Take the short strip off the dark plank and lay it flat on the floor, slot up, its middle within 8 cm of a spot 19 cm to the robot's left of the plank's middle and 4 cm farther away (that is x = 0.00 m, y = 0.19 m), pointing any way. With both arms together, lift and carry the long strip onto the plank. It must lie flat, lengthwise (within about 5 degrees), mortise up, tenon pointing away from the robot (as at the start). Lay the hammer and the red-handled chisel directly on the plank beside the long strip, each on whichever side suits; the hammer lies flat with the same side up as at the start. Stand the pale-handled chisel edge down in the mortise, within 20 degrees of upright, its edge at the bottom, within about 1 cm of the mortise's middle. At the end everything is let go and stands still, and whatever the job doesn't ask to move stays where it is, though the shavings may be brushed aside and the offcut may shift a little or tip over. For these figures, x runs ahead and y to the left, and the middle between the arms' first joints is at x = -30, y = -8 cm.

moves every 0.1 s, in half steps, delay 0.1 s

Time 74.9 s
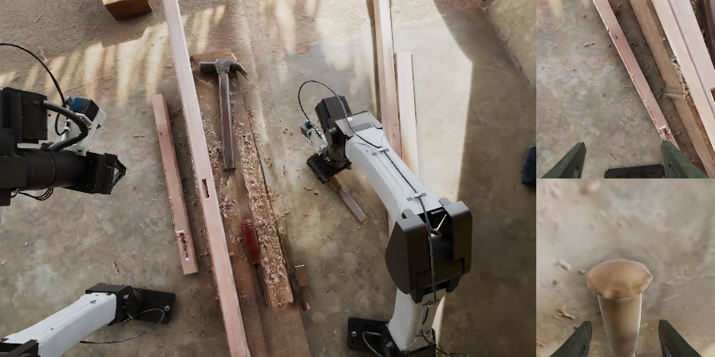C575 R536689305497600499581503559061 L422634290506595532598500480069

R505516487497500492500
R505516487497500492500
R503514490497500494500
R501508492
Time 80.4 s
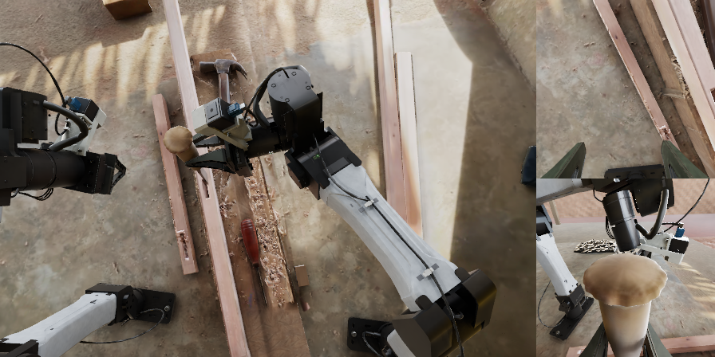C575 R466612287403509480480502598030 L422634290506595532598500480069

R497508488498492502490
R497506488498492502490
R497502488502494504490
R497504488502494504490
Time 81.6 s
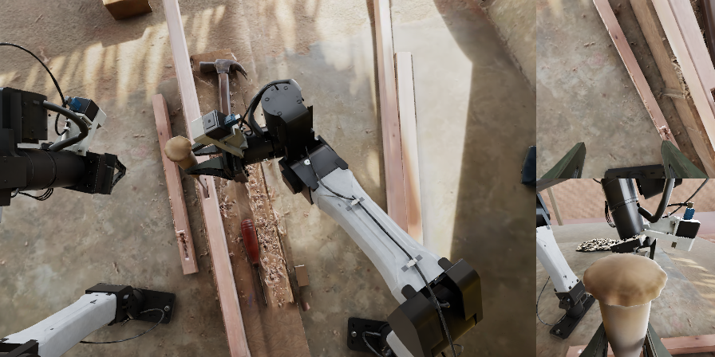C575 R464618286403509478479504598030 L422634290506595532598500480069

R501488494504496504490
R501488494502496504490
R501488494
R502492496
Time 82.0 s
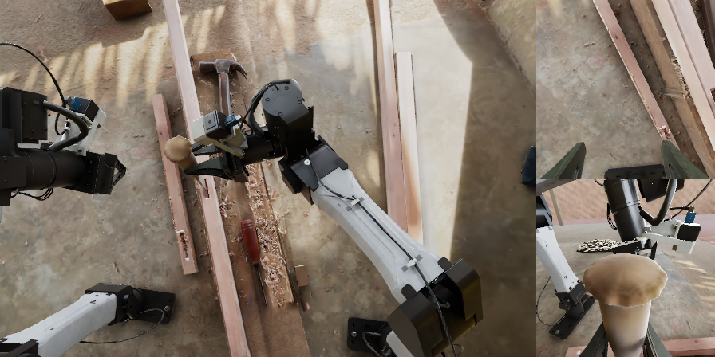C575 R464617286403508477478503597030 L422634290506595532598500480069

R502494498
R502494498
R500496500
R500496500
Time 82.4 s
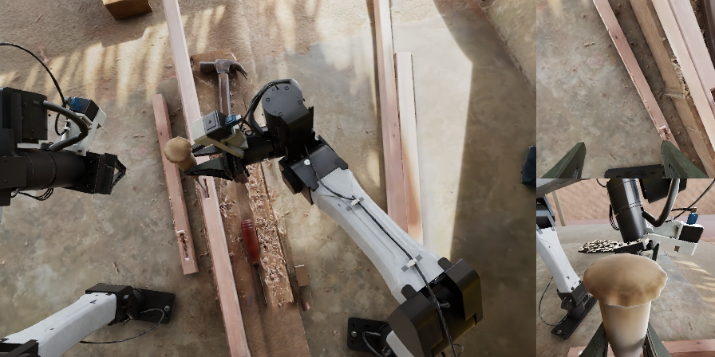C575 R464617286403508476477503597030 L422634290506595532598500480069

hold
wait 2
R500504500
R500510500
R500512500
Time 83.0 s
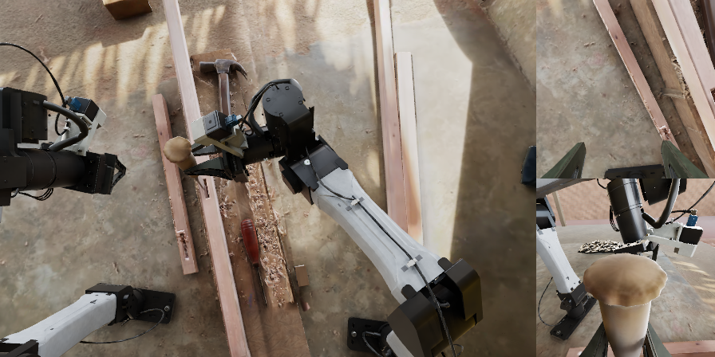C575 R464616286403507477477501597030 L422634290506595532598500480069

R502520500
R500522500
R500522500
R500522500
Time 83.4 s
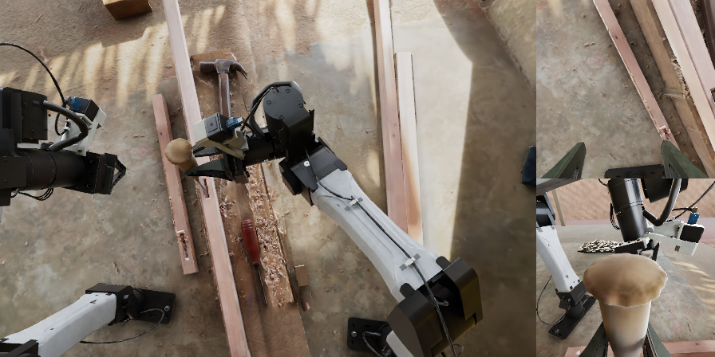C575 R464618286403507477477501597030 L422634290506595532598500480069

R500526500
R500526500
R500526502
R500528502
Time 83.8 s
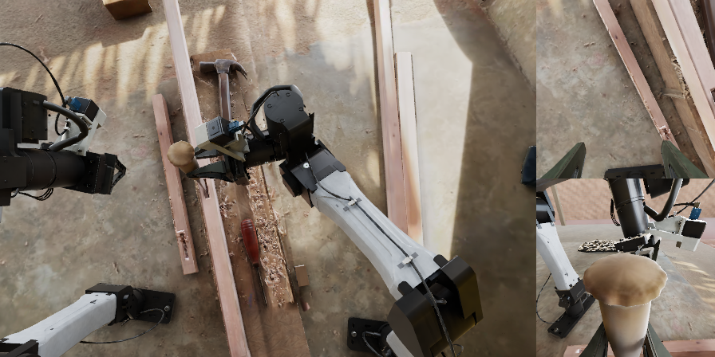C575 R464620285403507477477501597030 L422634290506595532598500480069

R498526502
R498530502
R498532502
R498534502
